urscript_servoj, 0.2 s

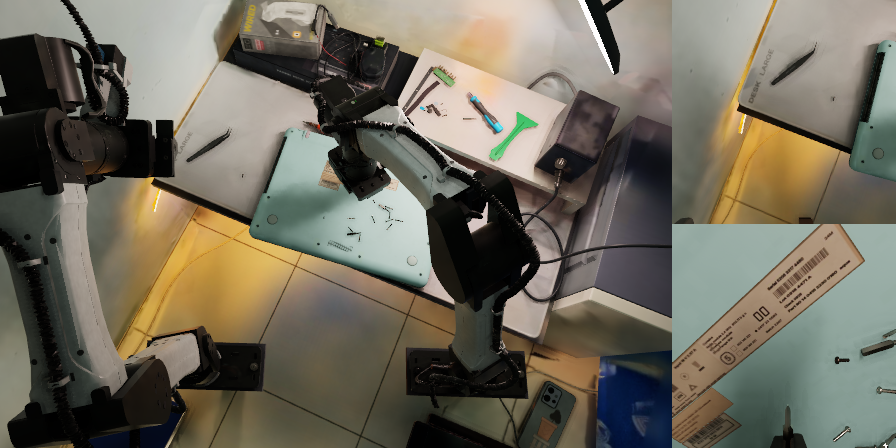R joints 32 117 91 -66 0 88, 321 -30 69, -2 -1 -100, -83 -55 3, 3. L joints 13 76 98 -85 6 12, 269 275 313, 46 0 -89, 0 -100 0, 94. Camera -15 10 892, 31 0 -95, 3 -100 1
servoj([0.5575, 2.0351, 1.5890, -1.1531, -0.0025, 1.5385]) # right
rq_move(248) # right
servoj([0.2312, 1.3279, 1.7074, -1.4782, 0.1063, 0.2035]) # left
rq_move(0) # left

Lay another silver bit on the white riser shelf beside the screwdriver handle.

servoj([0.5574, 2.0007, 1.6020, -1.1756, -0.0024, 1.5315]) # right
rq_move(255) # right
